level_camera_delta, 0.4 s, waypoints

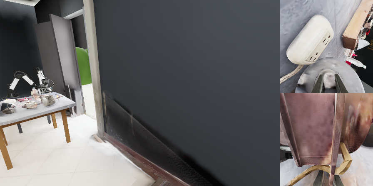R -1780 689 2177, 50 41 -76, -84 4 -54, 14. L -1641 632 2183, 15 60 -79, 31 -78 -54, 20. Camera 709, 0 28 96, 100 0 0

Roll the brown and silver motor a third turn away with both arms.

R498500495498501500486 L502504498501500501490
